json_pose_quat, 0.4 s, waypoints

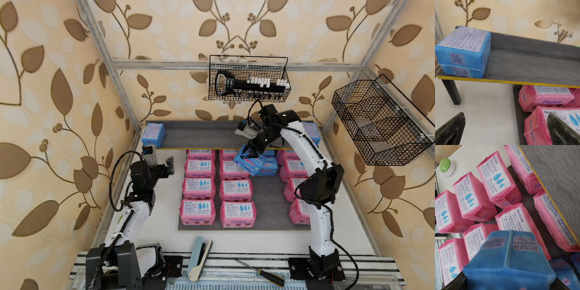R 394 -43 216, -4 63 -78, 86 -37 -34, 59. L 369 317 195, 95 -10 -30, -5 -98 17, 92. Camera -123 69 882, 64 1 -77, 1 -100 0
{"right": {"position": [0.394, -0.043, 0.216], "rotation": [0.297, -0.815, -0.475, -0.149], "gripper": 0.059}, "left": {"position": [0.369, 0.317, 0.195], "rotation": [0.085, 0.806, 0.032, 0.585], "gripper": 0.092}}

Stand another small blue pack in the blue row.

{"right": {"position": [0.350, -0.113, 0.188], "rotation": [0.199, -0.771, -0.598, -0.092], "gripper": 0.018}, "left": {"position": [0.384, 0.355, 0.190], "rotation": [0.057, 0.754, -0.001, 0.654], "gripper": 0.093}}
